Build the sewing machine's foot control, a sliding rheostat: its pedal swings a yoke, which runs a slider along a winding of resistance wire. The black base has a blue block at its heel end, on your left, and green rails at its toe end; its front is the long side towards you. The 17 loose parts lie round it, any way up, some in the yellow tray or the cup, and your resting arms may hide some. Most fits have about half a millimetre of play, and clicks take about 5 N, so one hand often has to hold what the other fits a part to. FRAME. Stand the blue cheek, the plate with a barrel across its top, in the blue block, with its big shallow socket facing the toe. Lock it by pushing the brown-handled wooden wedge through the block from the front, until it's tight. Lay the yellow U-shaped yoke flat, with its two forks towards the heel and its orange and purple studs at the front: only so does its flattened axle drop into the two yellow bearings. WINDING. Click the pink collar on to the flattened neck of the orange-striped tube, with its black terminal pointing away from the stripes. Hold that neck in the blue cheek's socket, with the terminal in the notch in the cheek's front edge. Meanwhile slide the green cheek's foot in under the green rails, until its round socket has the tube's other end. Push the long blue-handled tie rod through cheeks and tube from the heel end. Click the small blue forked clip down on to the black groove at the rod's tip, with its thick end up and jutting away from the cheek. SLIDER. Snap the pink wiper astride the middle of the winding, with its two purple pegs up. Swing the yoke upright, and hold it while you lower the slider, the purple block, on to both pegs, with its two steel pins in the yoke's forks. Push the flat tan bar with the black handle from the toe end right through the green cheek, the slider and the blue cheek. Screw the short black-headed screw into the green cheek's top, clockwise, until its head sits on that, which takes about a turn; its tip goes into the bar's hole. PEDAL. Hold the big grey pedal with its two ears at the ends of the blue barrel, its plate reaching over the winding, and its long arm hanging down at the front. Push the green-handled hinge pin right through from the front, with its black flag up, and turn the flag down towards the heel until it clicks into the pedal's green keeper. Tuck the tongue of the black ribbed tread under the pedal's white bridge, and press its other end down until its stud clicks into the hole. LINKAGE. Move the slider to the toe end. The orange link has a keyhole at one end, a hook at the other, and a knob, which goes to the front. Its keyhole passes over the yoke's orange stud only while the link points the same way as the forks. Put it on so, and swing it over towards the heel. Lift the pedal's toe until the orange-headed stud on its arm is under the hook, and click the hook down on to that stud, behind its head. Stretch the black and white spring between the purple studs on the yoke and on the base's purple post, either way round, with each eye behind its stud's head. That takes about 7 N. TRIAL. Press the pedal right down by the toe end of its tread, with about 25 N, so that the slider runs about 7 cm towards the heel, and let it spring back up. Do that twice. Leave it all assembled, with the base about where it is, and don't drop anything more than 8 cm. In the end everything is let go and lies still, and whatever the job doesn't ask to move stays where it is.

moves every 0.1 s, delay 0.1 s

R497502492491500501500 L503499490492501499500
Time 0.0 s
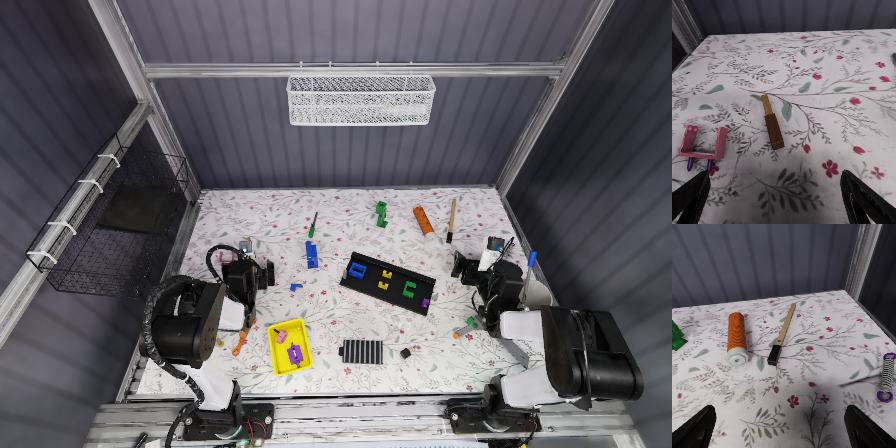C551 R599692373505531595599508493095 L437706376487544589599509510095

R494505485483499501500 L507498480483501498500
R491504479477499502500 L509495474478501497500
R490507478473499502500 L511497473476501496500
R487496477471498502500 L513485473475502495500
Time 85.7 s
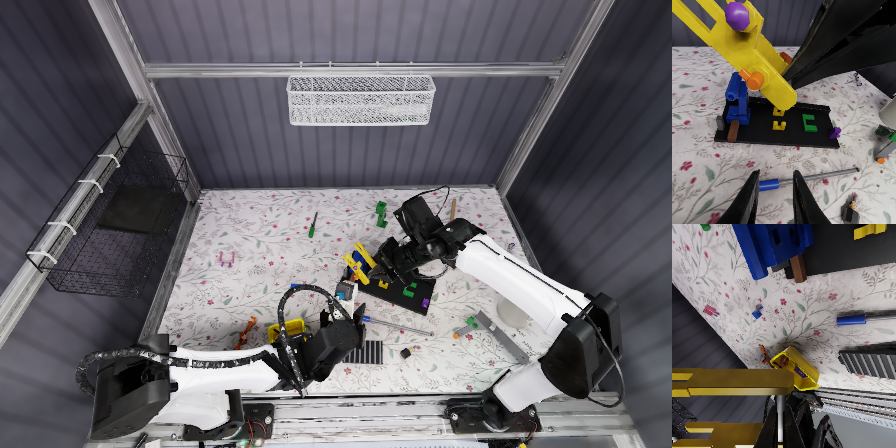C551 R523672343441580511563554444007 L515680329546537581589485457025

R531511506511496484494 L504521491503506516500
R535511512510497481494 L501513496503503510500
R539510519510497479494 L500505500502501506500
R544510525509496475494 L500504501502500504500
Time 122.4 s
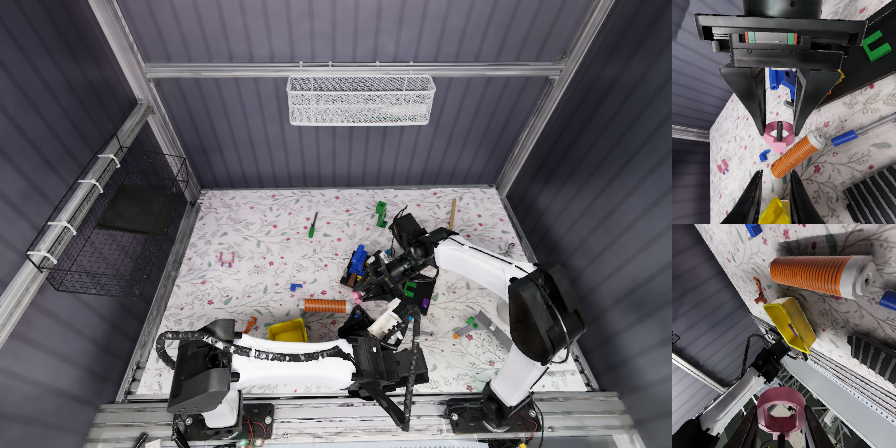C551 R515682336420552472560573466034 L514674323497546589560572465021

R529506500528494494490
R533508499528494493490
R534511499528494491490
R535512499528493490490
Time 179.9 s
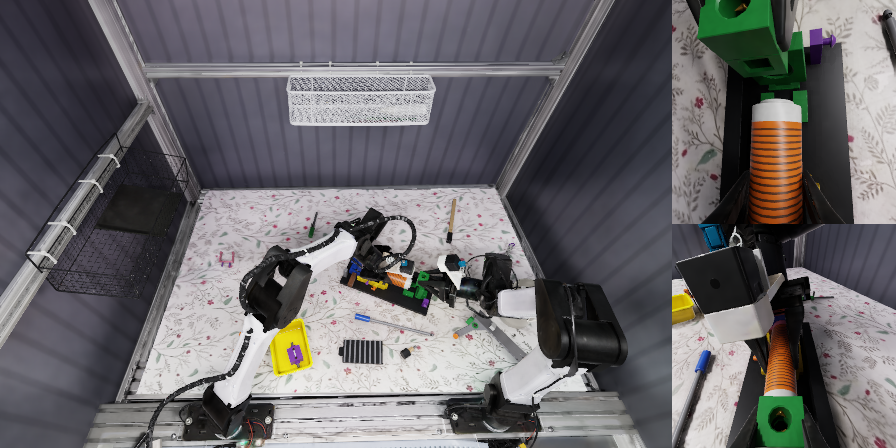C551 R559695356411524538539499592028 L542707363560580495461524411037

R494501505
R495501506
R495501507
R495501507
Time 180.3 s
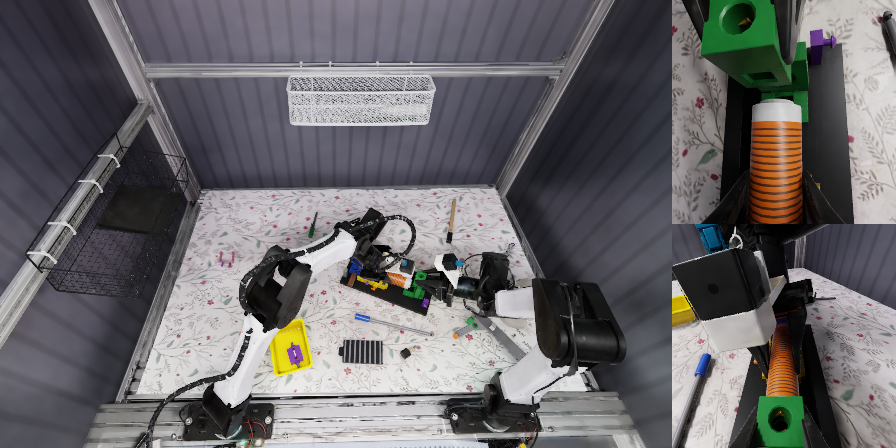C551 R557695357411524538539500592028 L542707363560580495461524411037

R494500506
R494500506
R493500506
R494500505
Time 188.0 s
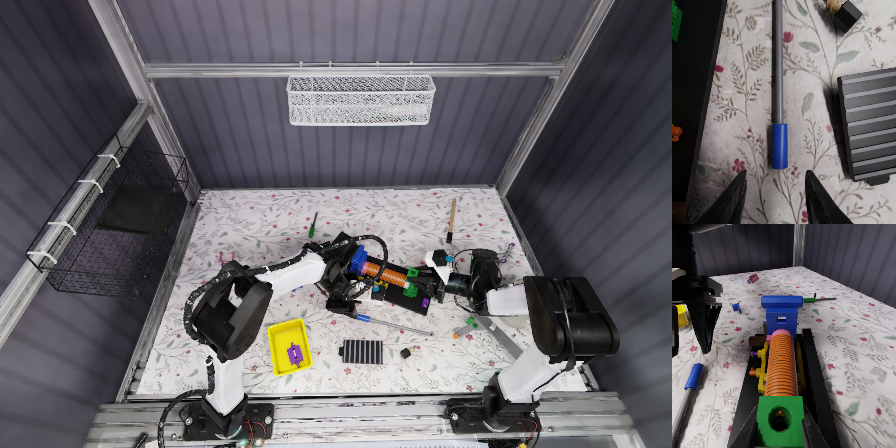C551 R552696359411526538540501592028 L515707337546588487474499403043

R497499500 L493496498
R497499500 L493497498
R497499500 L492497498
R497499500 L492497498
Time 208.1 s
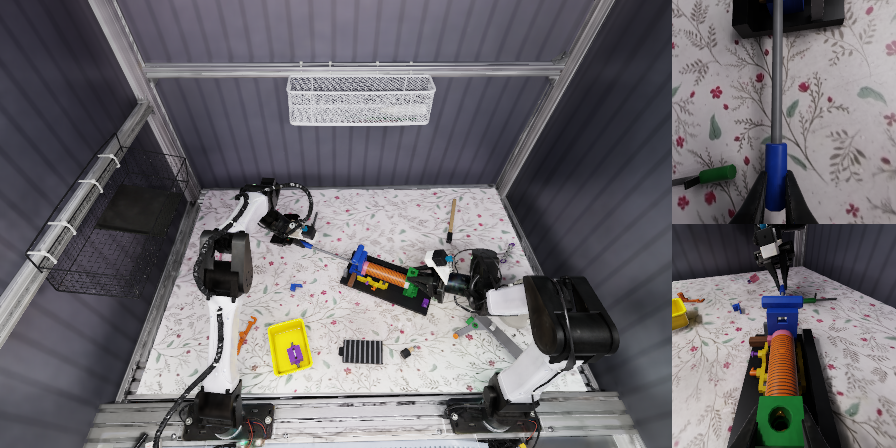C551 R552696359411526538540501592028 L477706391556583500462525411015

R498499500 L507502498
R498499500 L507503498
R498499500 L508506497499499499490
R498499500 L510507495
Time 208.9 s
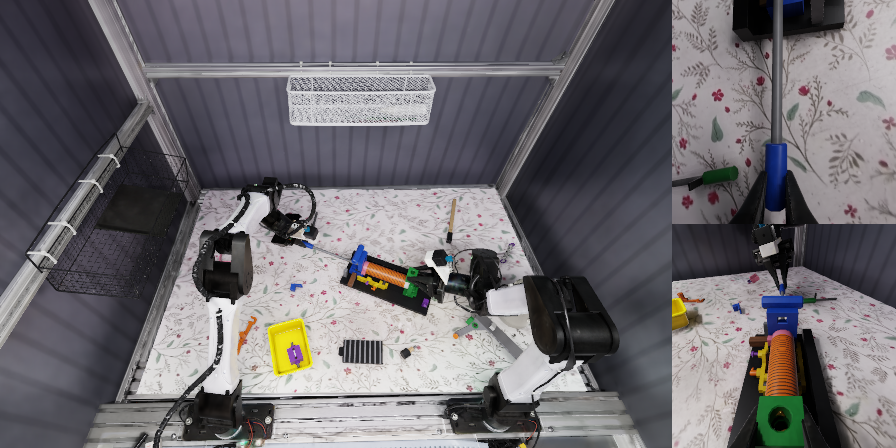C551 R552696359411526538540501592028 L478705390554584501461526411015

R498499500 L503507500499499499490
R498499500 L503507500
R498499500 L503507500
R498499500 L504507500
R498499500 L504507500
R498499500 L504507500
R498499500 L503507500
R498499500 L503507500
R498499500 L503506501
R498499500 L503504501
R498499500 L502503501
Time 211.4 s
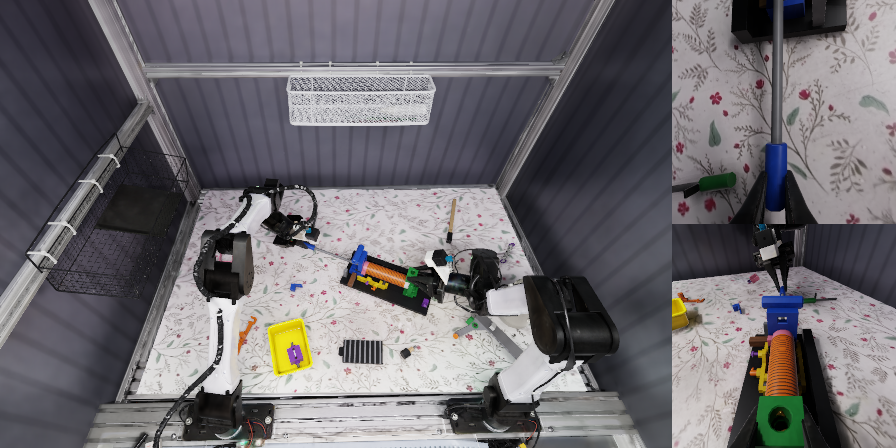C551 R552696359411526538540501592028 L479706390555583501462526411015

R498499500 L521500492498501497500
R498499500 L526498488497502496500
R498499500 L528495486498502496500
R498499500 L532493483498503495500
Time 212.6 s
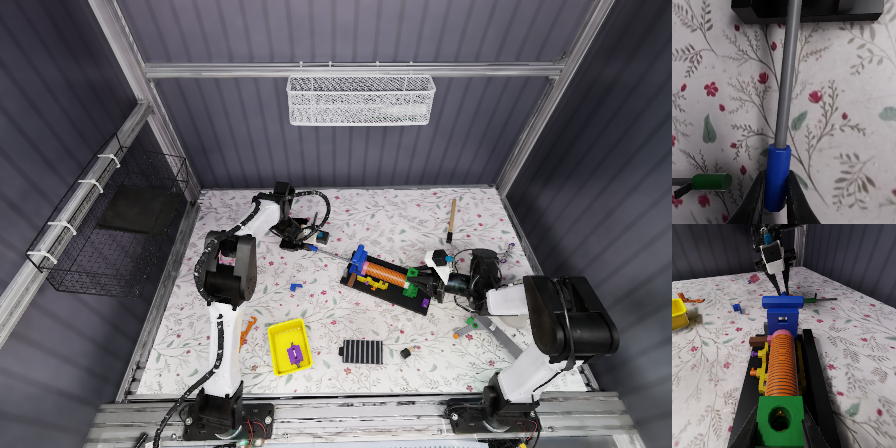C551 R552695359411525538540501592028 L481709391544589509470525408017

R498499500 L564488468494514483500
R498499500 L564488468494514483500
R498499500 L564488468494515483500
R498499500 L564488468494515483500
R498499500 L564488468494515483500
R498499500 L564488468494515483500
R498499500 L564488468494515483500
R498499500 L564488468494515483500
R498499500 L564488468494515483500
R498499500 L563488468494515483500
R498499500 L500500500500500500500
R498499500
R498499500 L503500499
R498499500 L504500498
R498499500 L504497494498507495500
R498499500 L503494490496512490500
R498499500 L501491492496515487500
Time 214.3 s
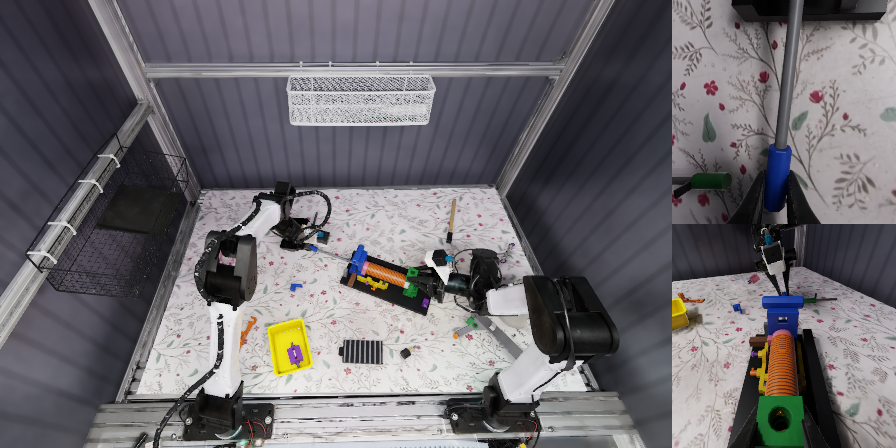C551 R552695359411525538540501592028 L481709391544589509469525408017

R498499500 L501490492495516485500
R498499500 L503491492496512487500
R498499500 L505492492498508491500
R498499500 L507492491499506494500
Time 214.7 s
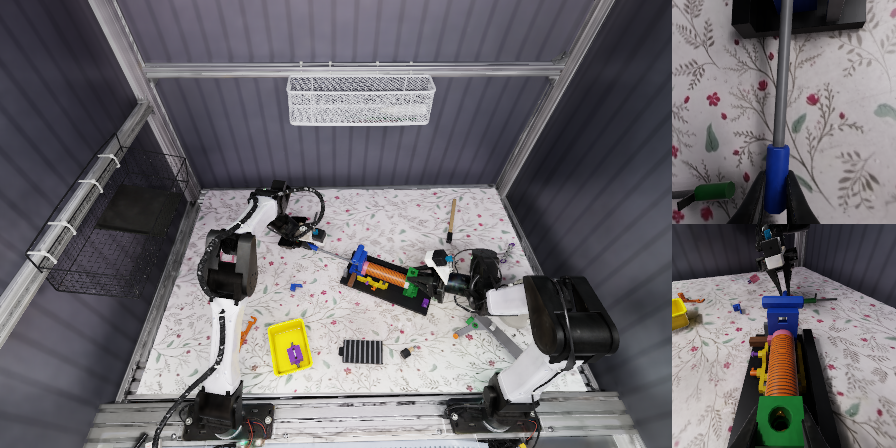C551 R552695359411525538540501592028 L481708391552586503464525410016

R498499500 L510492490499506494500
R498499500 L513492489499506494500
R498500500 L516492488499506494500
R498499500 L518491487499505494500
R498499500 L523491485499505494500
R498499500 L527490483499505494500
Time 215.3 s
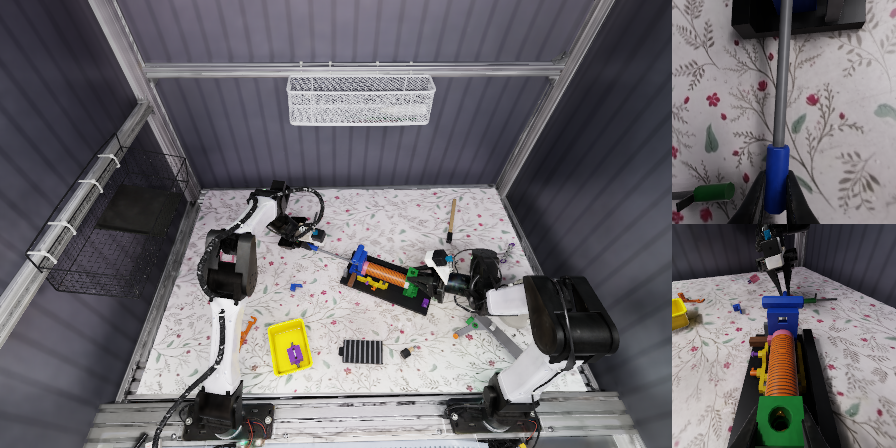C551 R552695359411525538540501592028 L481709391552585503464525410016

R498499500 L532490481499505494500
R498499500 L536490480498506494500
R498500500 L540490478498507493500
R498499500 L545489476498508492500
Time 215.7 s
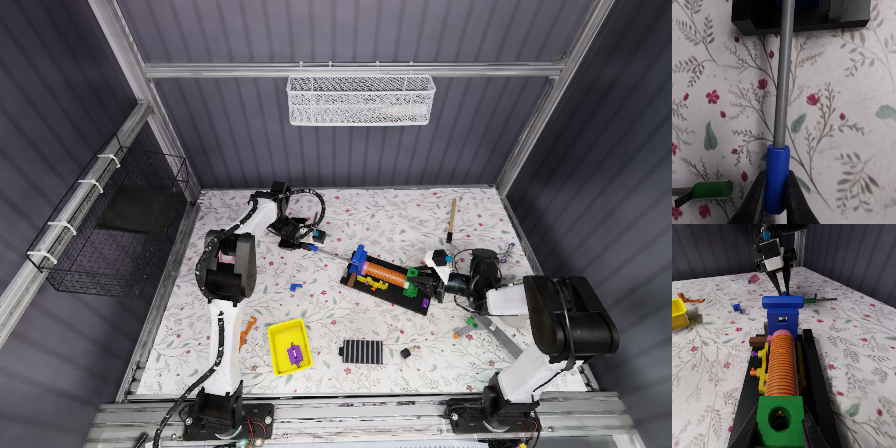C551 R552695359411525538540501592028 L481709391550586505466525409016

R498499500 L549489474497508491500
R498499500 L553489473497509491500
R498499500 L557488471496510489500
R498499500 L562488469496511488500
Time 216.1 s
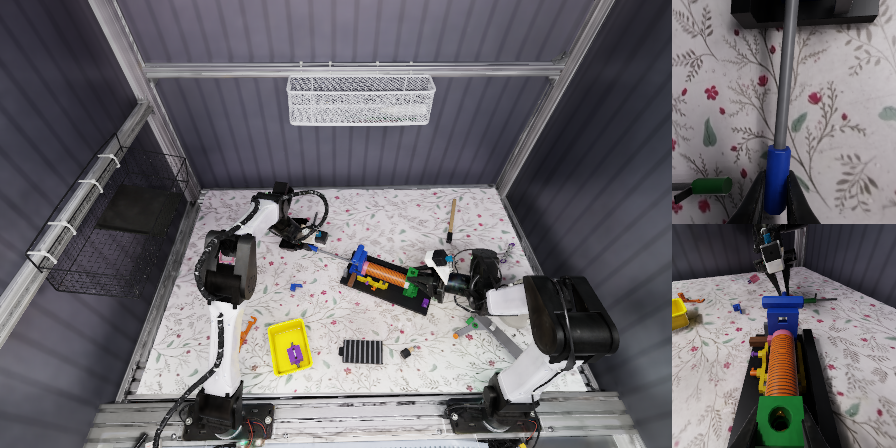C551 R552695359411525538540501592028 L481709391547588508468525409017

R498499500 L566488467496512487500
R498499500 L566488467495513486500
R498499500 L565487467495514484500
R498499500 L565487467494515483500
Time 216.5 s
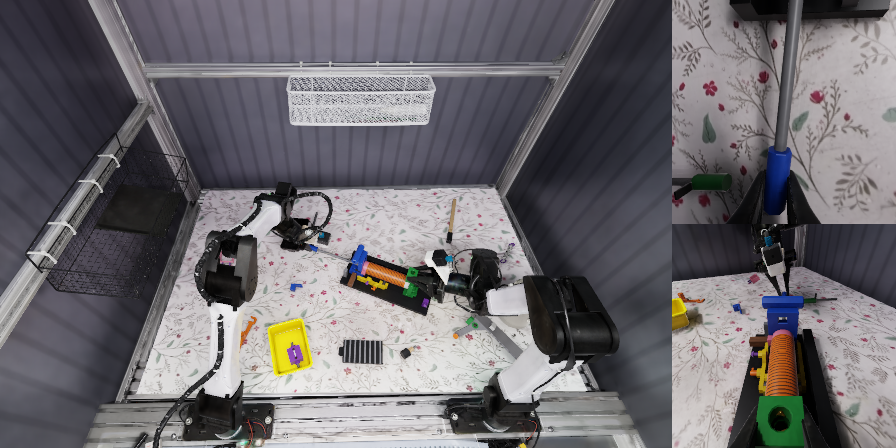C551 R552695359411525538540501592028 L481709391542590511470525408017

R498499500 L565487467494515482500
R498499500 L565487466494515482500
R498499500 L565487467494515482500
R498499500 L565487467494515482500
R498499500 L565487467494515482500
R498499500 L565487466494515482500
R498499500 L565487467494515482500
R498499500 L565487467494515482500
R498499500 L565487466494515482500
R498499500 L565487467494515482500
R498499500 L500500500500500500500
R498500500
R498500500 L503500499
R498499500 L504500498
R498499500 L504496493497507494500
R498499500 L503493489495513489500
R498500500 L501490490494515486500
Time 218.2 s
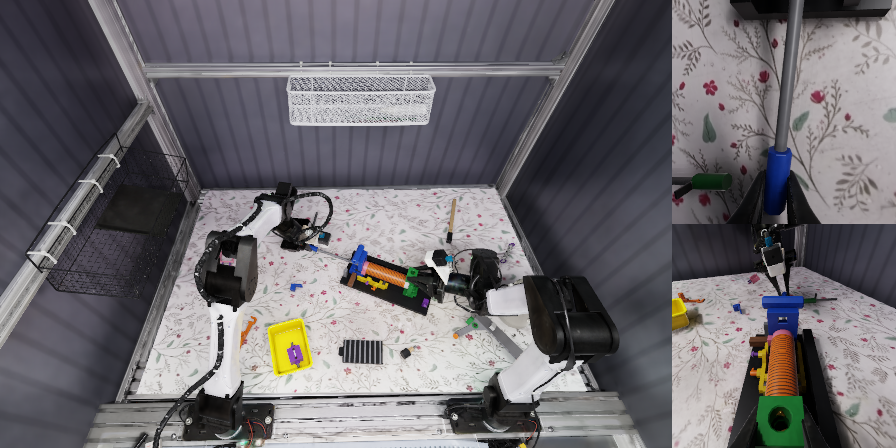C551 R552695359411525538540501592028 L481709391542590511469525408017

R498499500 L500488491493516483500
R498499500 L502490491495512487500
R498499500 L505491491497508491500
R498499500 L507490491499506494500
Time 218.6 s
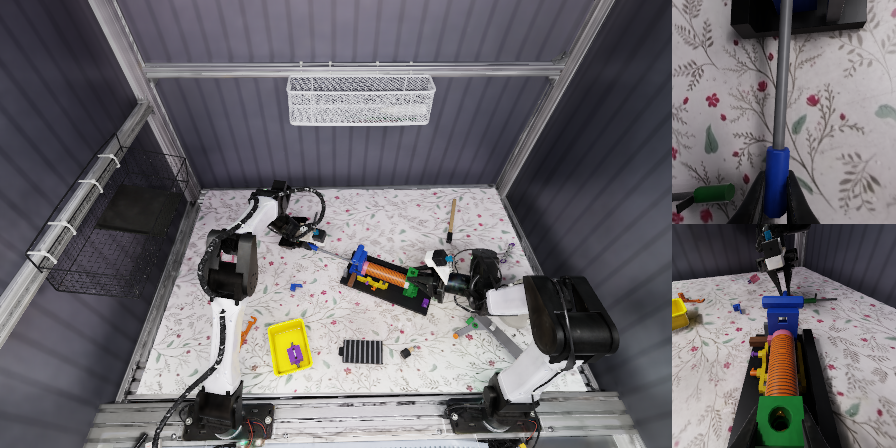C551 R552695359411525538539501592028 L482709391552586503464525410016

R498499500 L509490490499506494500
R498499500 L513490489499506494500
R498499500 L516490487499505494500
R498499500 L519490486499505494500
R498499500 L523490485499505494500
R498499500 L527489483499505494500
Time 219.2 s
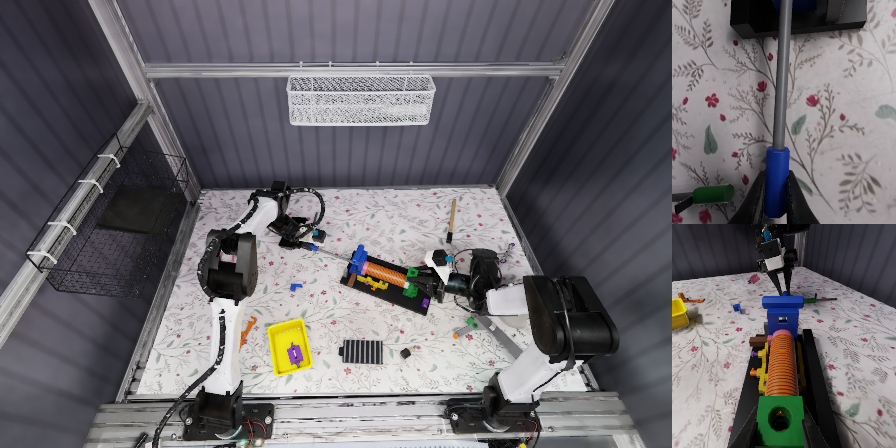C551 R552695359411525538539501592028 L482709391552585503464525410016

R498499500 L531489481498505494500
R498499500 L535488479498506494500
R498499500 L540488478498506493500
R498499500 L544488476498507492500
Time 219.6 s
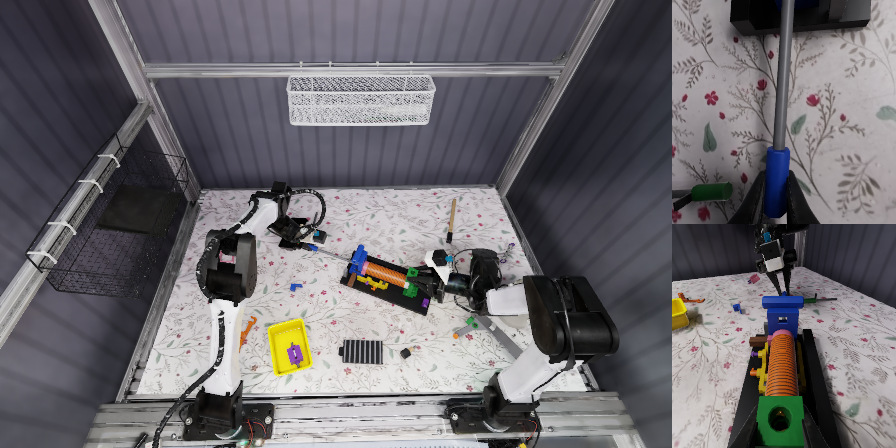C551 R552695359411525538539501592028 L481709391550586505466525409016

R498499500 L548488474497508491500
R498499500 L553487473497509490500
R498499500 L557487471496510489500
R498499500 L561487469496511488500
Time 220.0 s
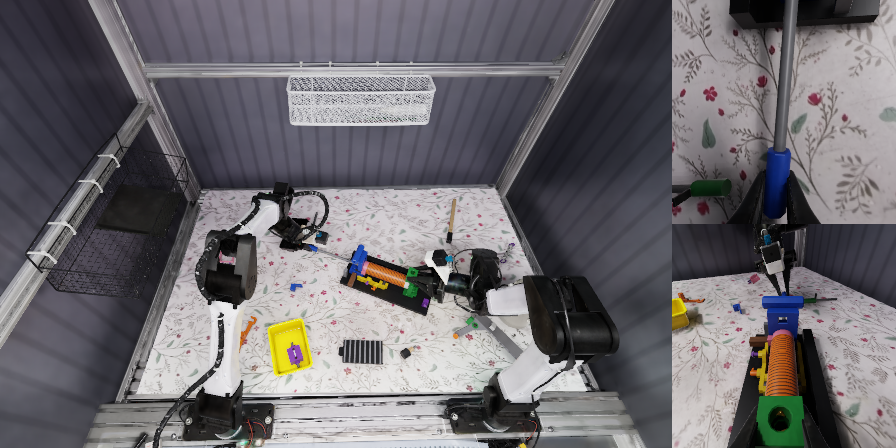C551 R552695359411525538539501592028 L481710391547588508468525409017

R498499500 L565487467495512487500
R498499500 L565486467495512485500
R498499500 L565486467495513484500
R498499500 L565486467494514483500
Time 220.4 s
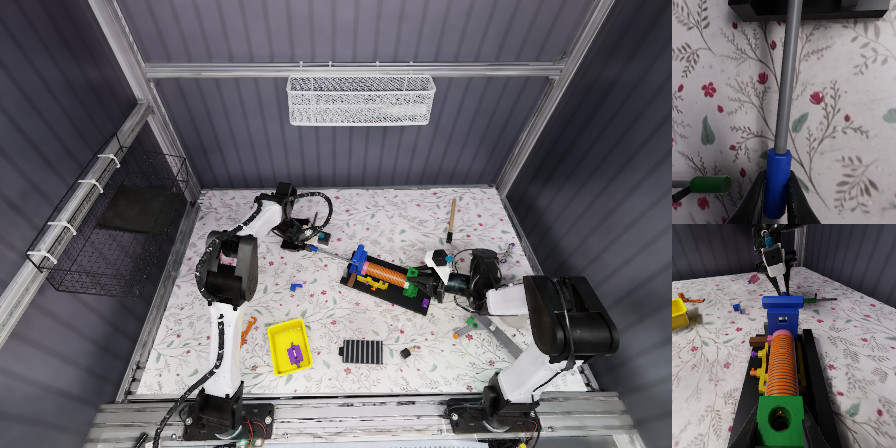C551 R552695359411525538539501592028 L481710391543590510469525408017

R498499500 L565486467494515483500
R498499500 L565486467494515483500
R498499500 L565486467494515482500
R498499500 L564486467494515482500
R498500500 L565486467494515482500
R498499500 L565486467494515482500
R498499500 L564486467494515482500
R498499500 L565486466494515482500
R498499500 L565486467494515482500
R498499500 L564486466494515482500
R498499500 L500500500500500500500
R498499500
R498499500 L503500499
R498499500 L504499498
R498499500 L504496493497507494500
R498499500 L503492489495512489500
R498499500 L501489490494515486500
R498499500 L500487490494516483500
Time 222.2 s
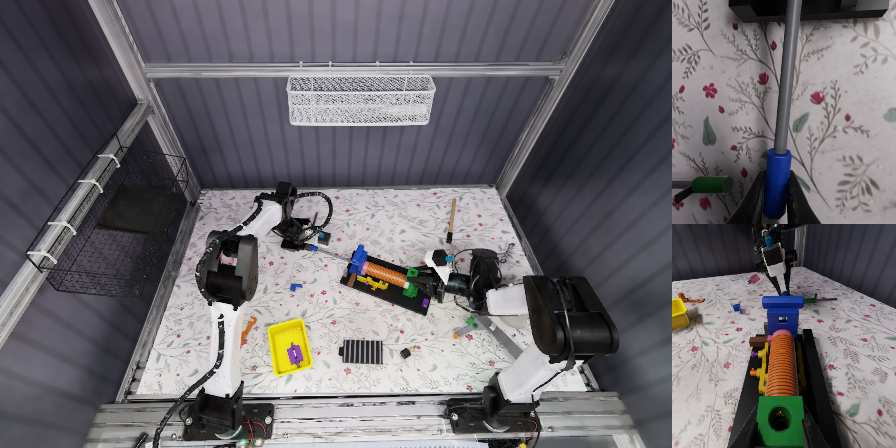C551 R552695359411525538539501592028 L482709391544589509467525409017

R498499500 L502488490495512487500
R498499500 L504489491497508491500
R498499500 L507489491499506494506
R498499500 L509489490499506494500
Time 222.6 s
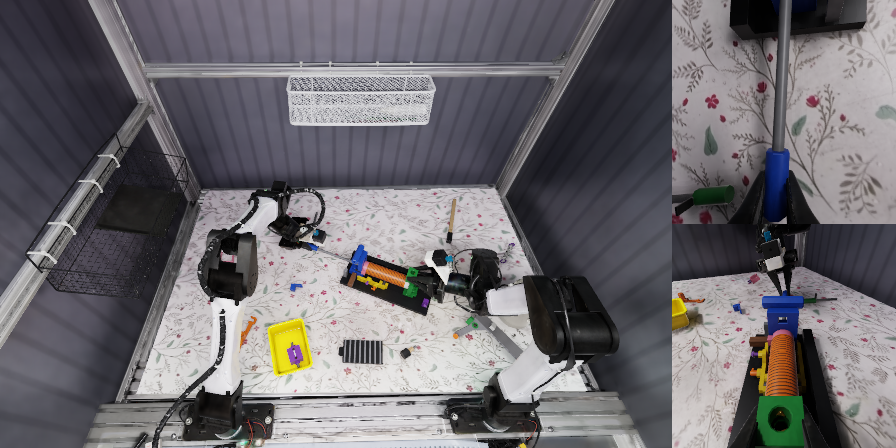C551 R552695359411525538539501592028 L482709391552585503464525410016

R498499500 L512489489499506494500
R498499500 L516489487499505494500
R498499500 L518489486499505494500
R498499500 L522488484499505494500
R498499500 L526487483498505494500
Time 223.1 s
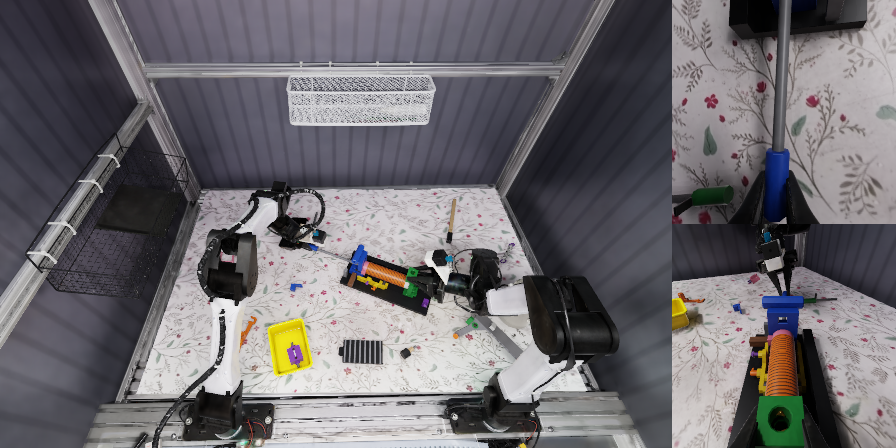C551 R552695359411525538539501592028 L482709391552585503464525410016

R498499500 L531487481498505494500
R498499500 L535487479498505494500
R498499500 L539487477498506493500
R498499500 L543487476497506492500
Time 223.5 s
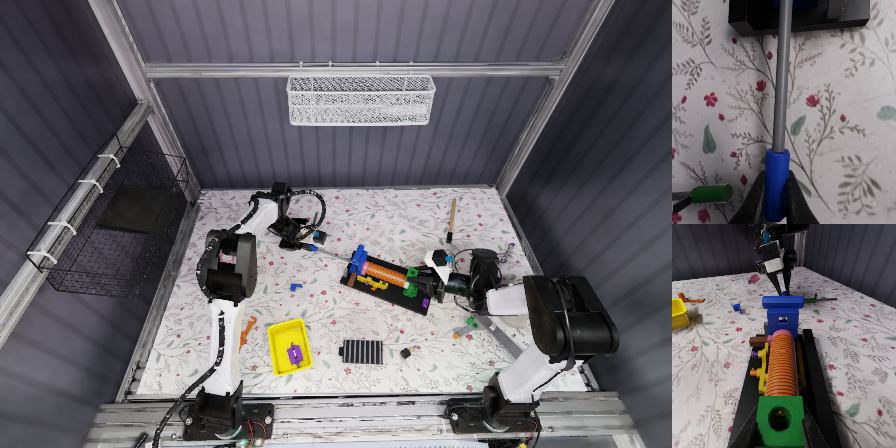C551 R552695359411525538539501592028 L482710391550586505465526410016

R498499500 L548486474497507491500
R498499500 L552486473496508491500
R498499500 L556486471496509490500
R498499500 L561485469495510488500
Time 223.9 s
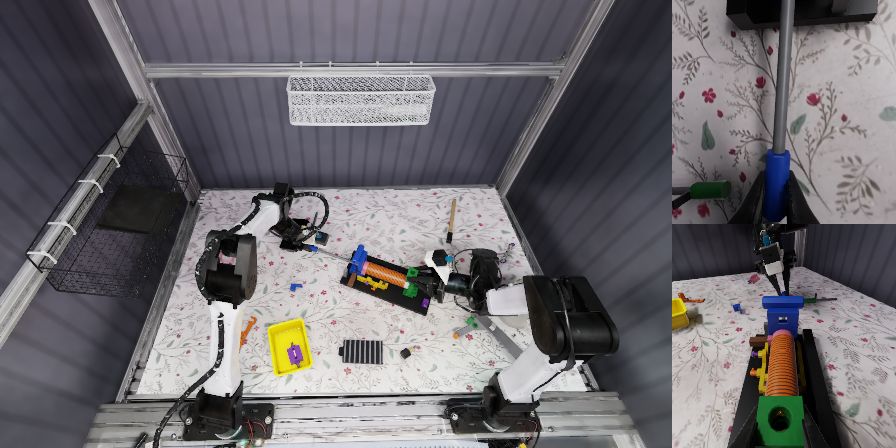C551 R552695359411525538539501592028 L481710390547588508466526409016

R498499500 L565485467495510487500
R498499500 L565485467494511485500
R498499500 L564484467494512484500
R498499500 L564484467493513483500
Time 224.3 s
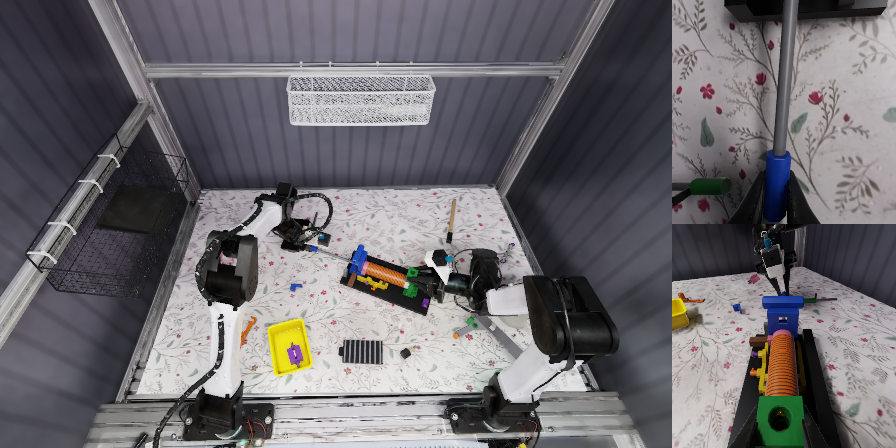C551 R552695359411525538539501592028 L481710391543590510468526409016

R498499500 L564484466493513483500
R498499500 L564484466493513483500
R498499500 L564484466494513483500
R498499500 L564484466493513482500
R498499500 L564484467493513482500
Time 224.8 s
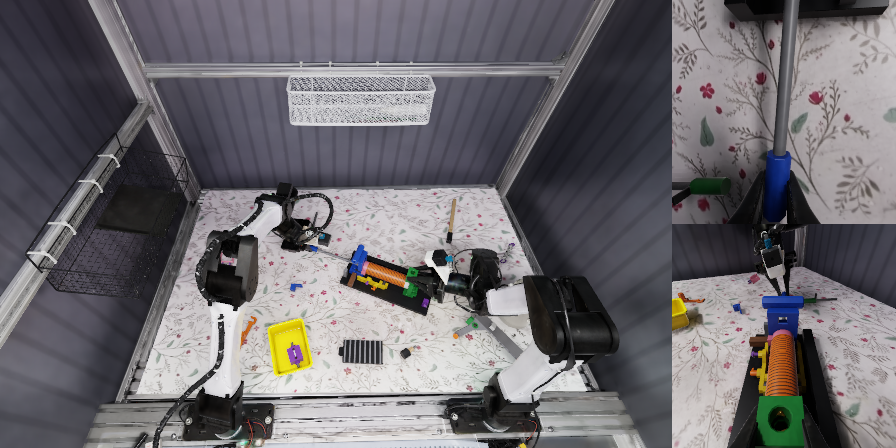C551 R552695359411525538539501592028 L481710391542590510468526409016

R498499500 L564484467493513482500
R498499500 L564484467493513482500
R498499500 L564484467493513482500
R498499500 L564484466493513482500
R498499500 L564484466493513482500
R498499500 L500500500500500500500
R498499500
R498499500 L503500499
R498499500 L504499498
R498499500 L504495493497506494500
R498499500 L503491489494511489500
R498500500 L500488490493513486500
R498499500 L500485490493514483500
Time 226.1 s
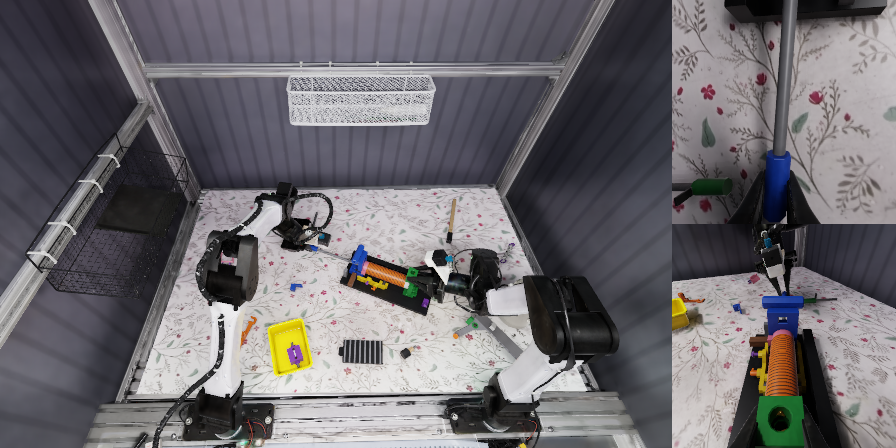C551 R552695359411525538539501592028 L482710391544589509466526410016

R498499500 L502487490494510486500
R498499500 L504488492497507490500
R498499500 L507488491498505493500
R498499500 L509487490498505493500
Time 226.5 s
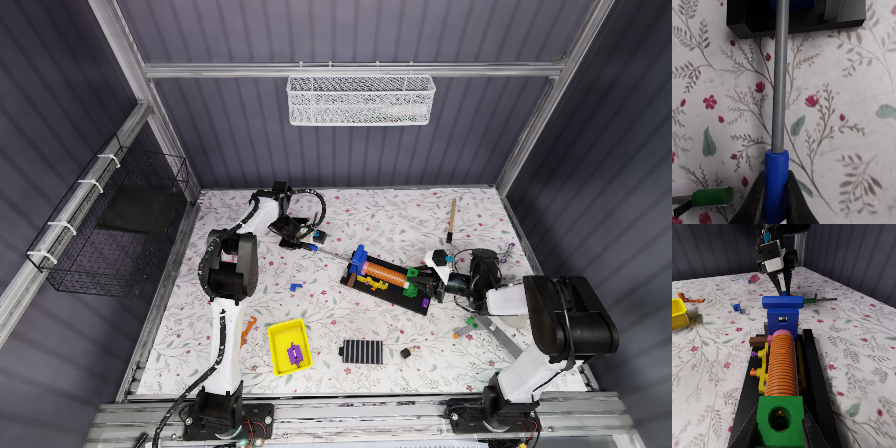C551 R552695359411525538539501592028 L482709391551586503463525411016

R498499500 L513487489498505493500
R498499500 L516487488498504493500
R498499500 L519487486498504493500
R498499500 L522487485498504493500
R498499500 L526487483498504493500
R498499500 L531486481498504493500
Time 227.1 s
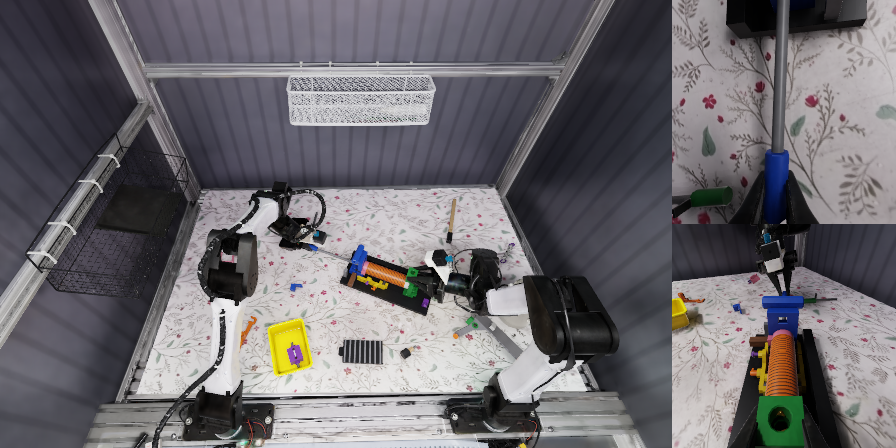C551 R552695359411525538539501592028 L482710391551586503463525410016

R498499500 L535486480498505493500
R498499500 L539486478497505493500
R498499500 L543485477497506492500
R498499500 L548485475497507491500
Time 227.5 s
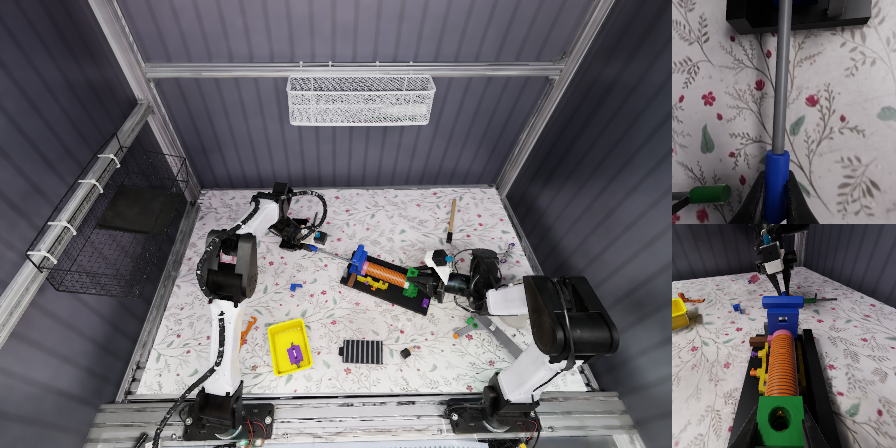C551 R552695359411525538539501592028 L482710390549587505465525410016

R498499500 L552485473497508490500
R498499500 L556485471496508489500
R498499500 L560485469496509488500
R498499500 L565484467495510487500
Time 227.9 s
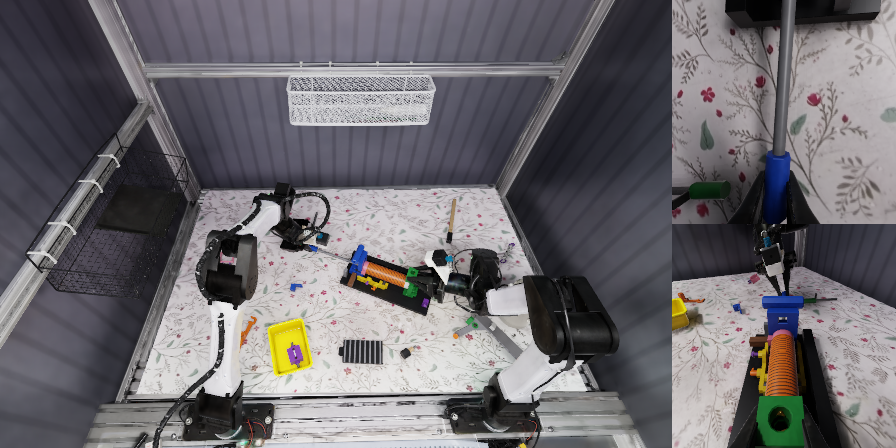C551 R552695359411525538539501592028 L482710390546589508467525409016

R498499500 L564484467494511486500
R498499500 L564484467494512484500
R498499500 L564484467494513483500
R498500500 L564484466494513483500
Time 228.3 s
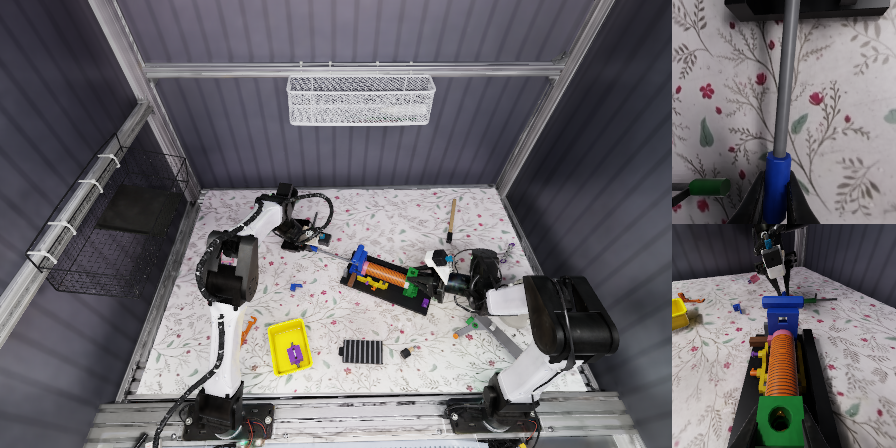C551 R552695359411525538539501592028 L482710391542590510468525409016

R498499500 L564483466494513483500
R498499500 L564483466493513482500
R498499500 L564483467493513482500
R498499500 L564483467493514482500
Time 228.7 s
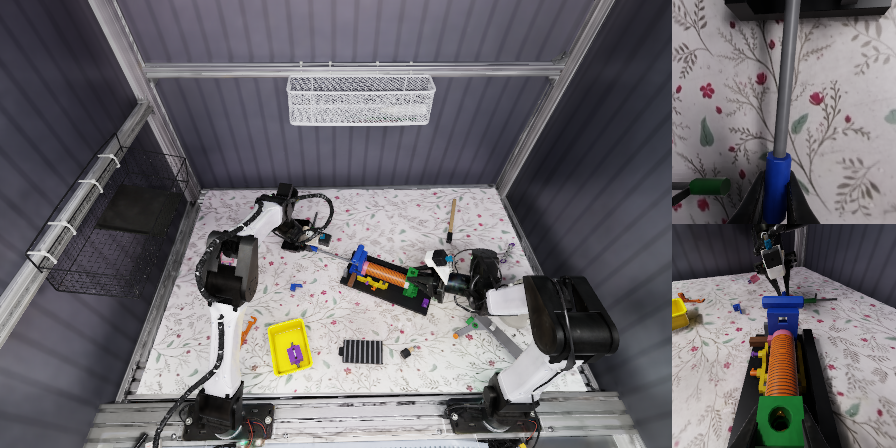C551 R552695359411525538539501592028 L482710391542590511468526409016

R498500500 L564483467493514482500
R498499500 L564483466493514482500
R498499500 L564483467493514482500
R498499500 L564484466493514482500
R498499500 L564483466493513482500
R498499500 L500500500500500500500
R498499500
R498499500 L503499499
R498499500 L504499498
R498499500 L504495493497506494500
R498499500 L503491489494511489500
R498499500 L501487490493513486500
R498499500 L500485490493515483500
R498499500 L502485491494511486500
R498499500 L504486491497507489505
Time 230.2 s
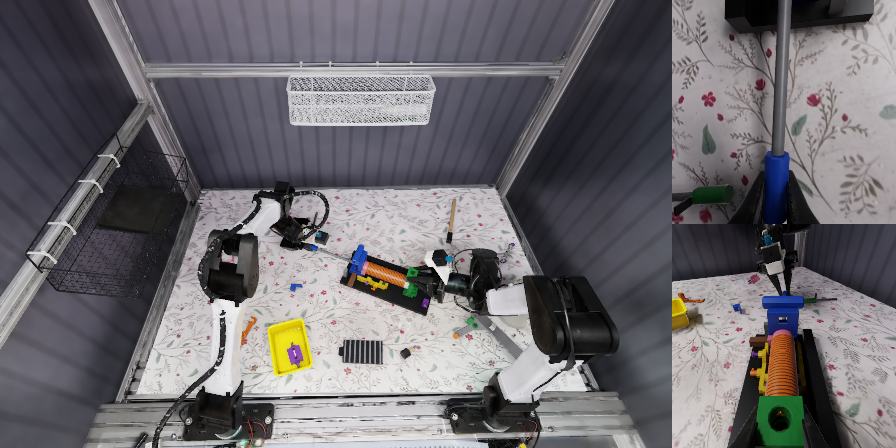C551 R552695359411525538539501592028 L482710391549587504463525410016

R498499500 L507486491498505492500
R498499500 L509486490498504493500
R498499500 L513486489498504492500
R498499500 L516486487498504492500
R498499500 L520486486498504492500
R498499500 L522486485498503492500
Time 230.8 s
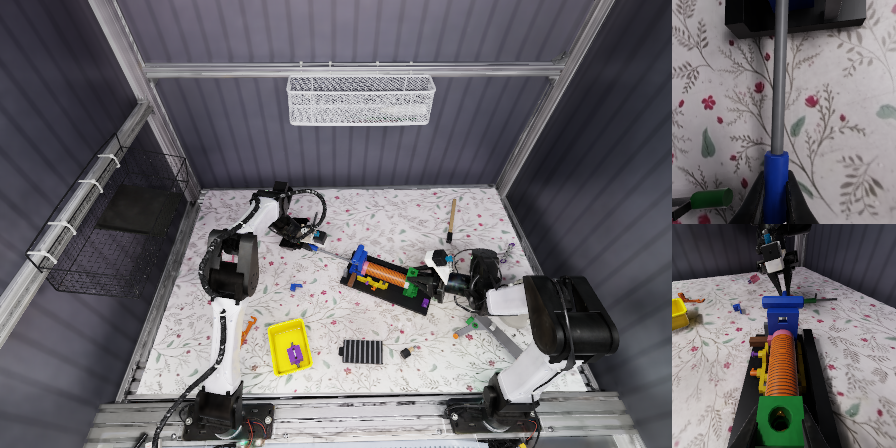C551 R552695359411525538539501592028 L482710391551586502462525411015

R498499500 L526485483498503492500
R498499500 L531485481498504493500
R498499500 L535485480498504493500
R498499500 L539485478497505492500
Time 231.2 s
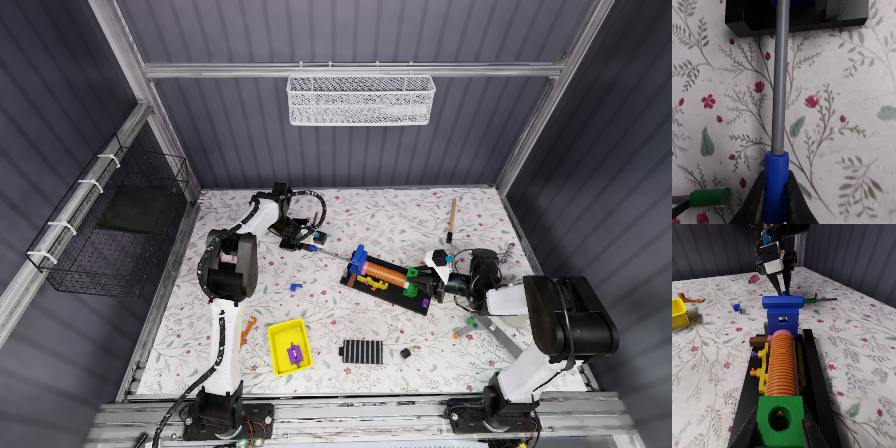C551 R552695359411525538539501592028 L482710390551586504464526410015

R498499500 L543484477497506492500
R498499500 L548484475497506491500
R498499500 L552484473496507490500
R498499500 L556484472496508489500
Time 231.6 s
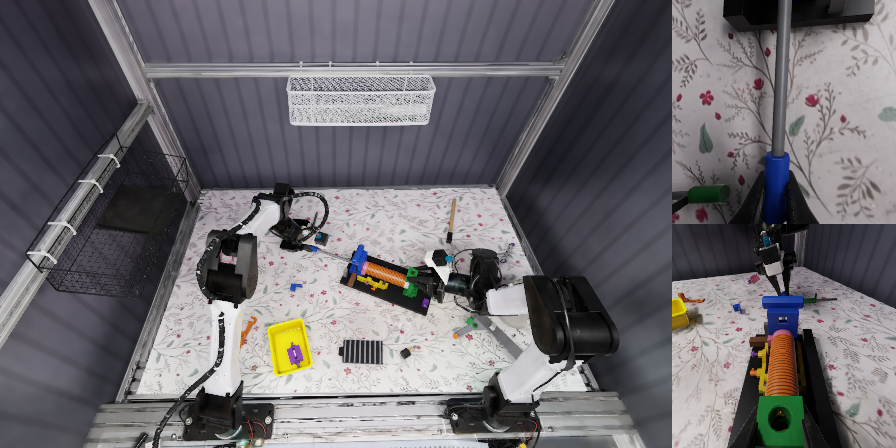C551 R552695359411525538539501592028 L482710390548588507465526410016

R498499500 L560484469495508488500
R498499500 L564483467495509487500
R498499500 L564483467494510486500
R498499500 L564483467493511485500
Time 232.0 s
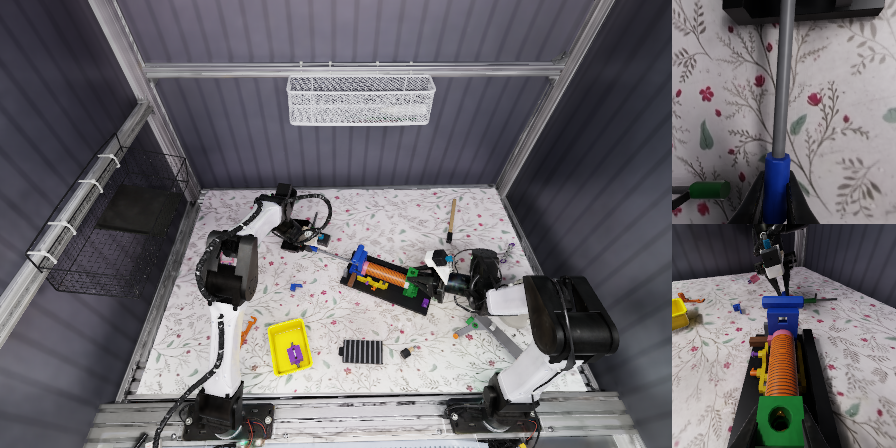C551 R552695359411525538539501592028 L482710390544589510467526409016

R498499500 L564483467493511483500
R498499500 L564483467493511483500
R498499500 L564483467493512483500
R498499500 L564483467493512483500
R498499500 L564483467493512483500
R498499500 L564483467493512483500
R498499500 L564483467493512483500
R498500500 L564483467493512483500
R498499500 L564482467493512483500
R498499500 L564483467493512483500
R498499500 L564483467493512483500
R498499500 L500500500500500500500
R498499500
R498499500 L503500499
R498499500 L504499498
R498499500 L504499498500501499530
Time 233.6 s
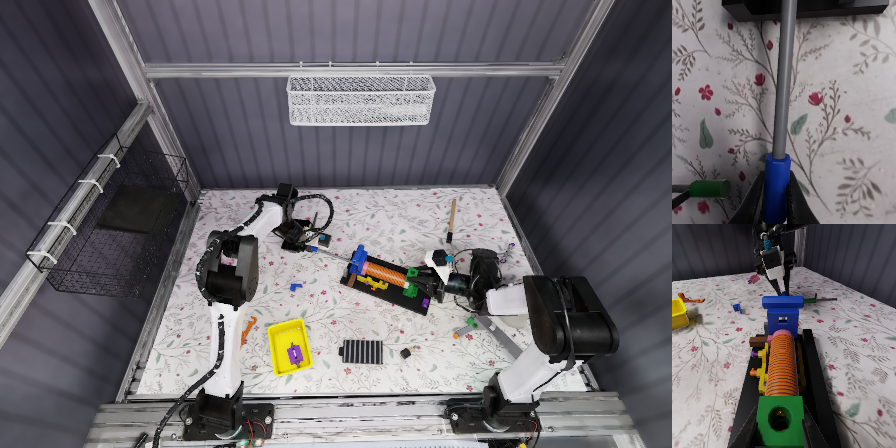C551 R552695359411525538539501592028 L482711391542590510467526409016

R498499500 L504499498500501499530
R498499500 L504500494499503500518
R498499500 L502502487496504500500
R498499500 L501502487495504500500
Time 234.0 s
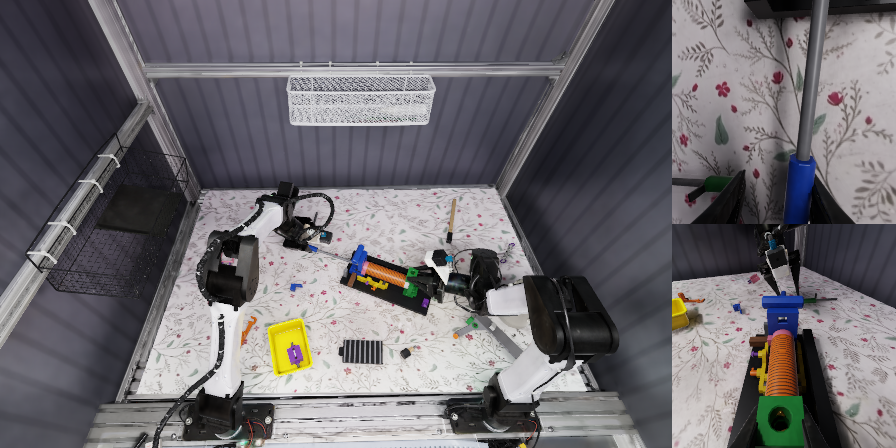C551 R552696359411525538539501592028 L483710394543589515470530409045

R498499500 L499502487496504500500
R498499500 L500499486495506497500
R498499500 L501496487494509493500
R498499500 L502493489494509490500
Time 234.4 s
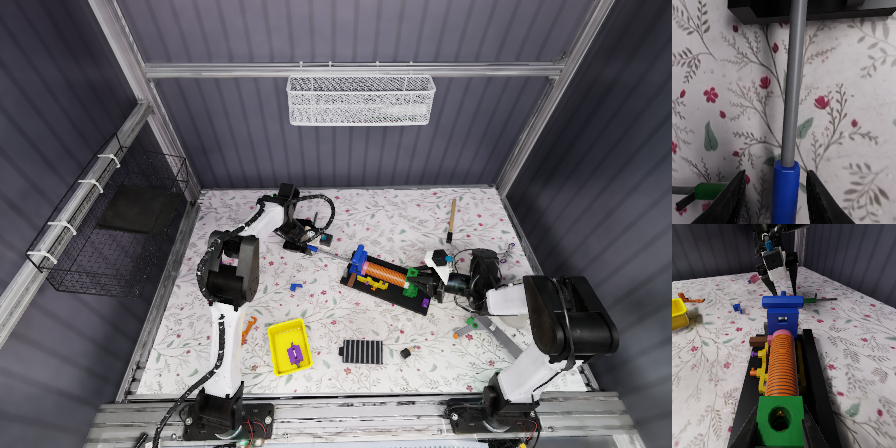C551 R552696359411525538539501592028 L483711390543590510466527410045

R498499500 L503490494495509488500
R498499500 L499488500497507488500
R498499500 L498486504499506489500
R498499500 L500488503500504492500
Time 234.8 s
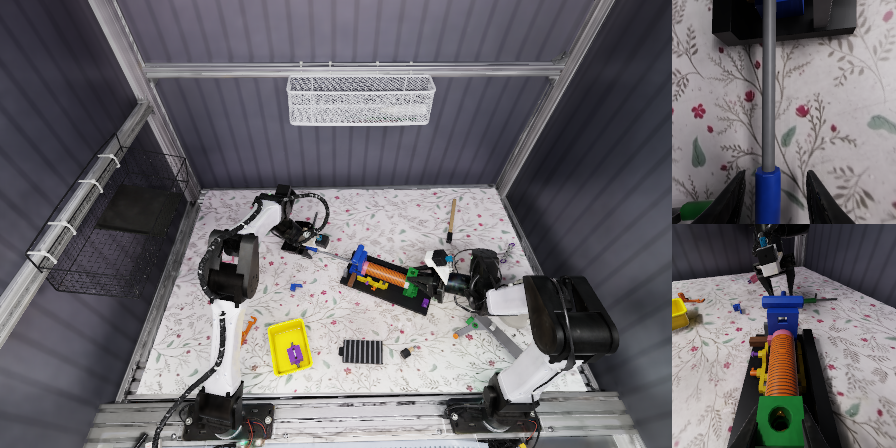C551 R552696359411525538539501592028 L483711388551586502461524411045

R498499500 L501490502500502494500
R498499500 L503491501500501496500
R498499500 L502492502501501496500
R498499500 L502492503501501497500
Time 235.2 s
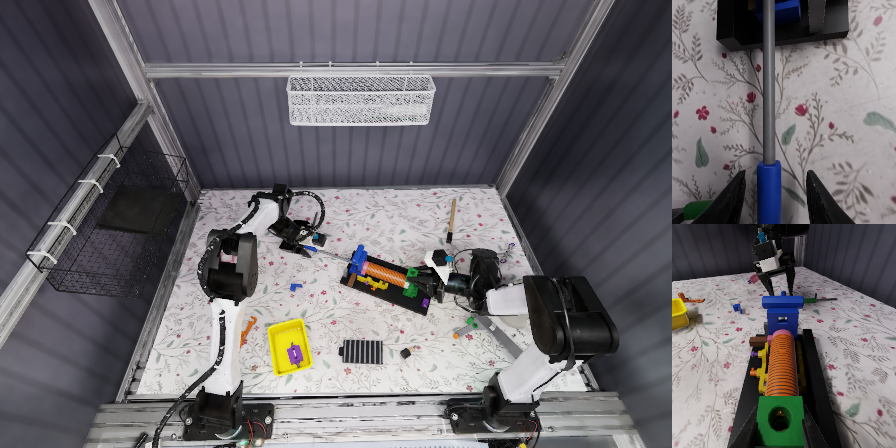C551 R552696359411525538539501592028 L483710388554584500460525412045

R498499500 L501492504501500497500
R498499500 L501493504
R498499500 L500496502
R498499500
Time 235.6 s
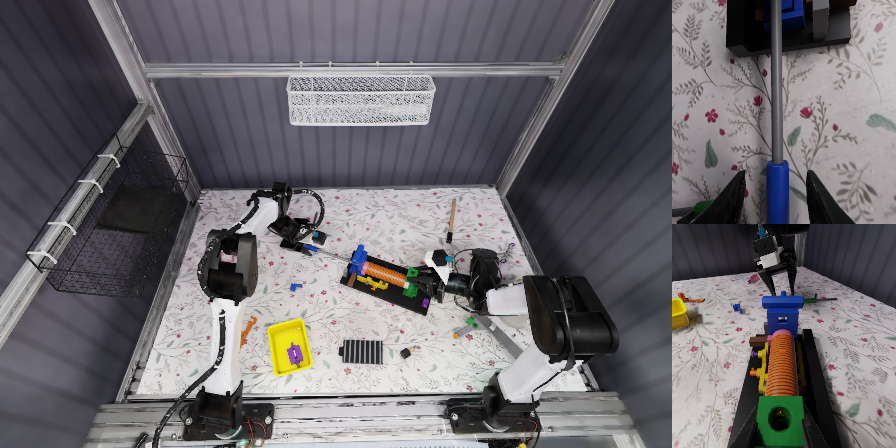C551 R552696359411525538539501592028 L484708389556583500460527412045

R498499500
R498499500
R498499500
R498499500
R498499500
R498499500
R498499500 L496501501500500500495
R498499500 L493501502500500500495
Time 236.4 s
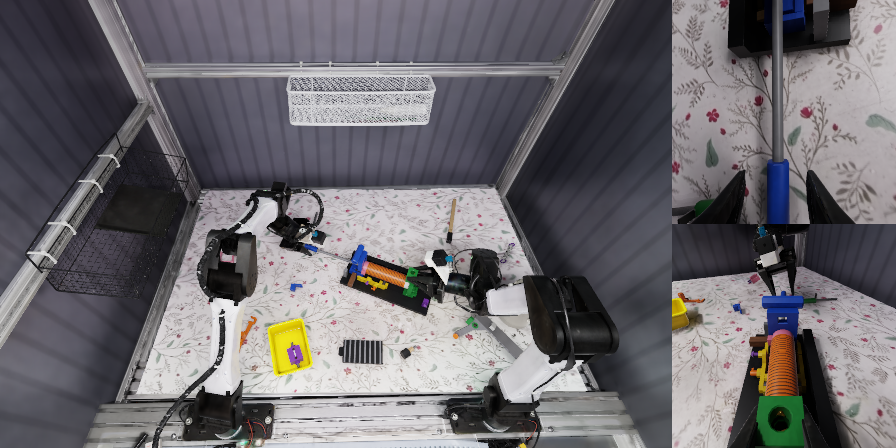C551 R552696359411525538539501592028 L483708389556583500461527412044

R498499500 L492501502500500500495
R498499500 L492502502500500500495
R498499500 L493502502500501500495
R498499500 L493502503500501500495
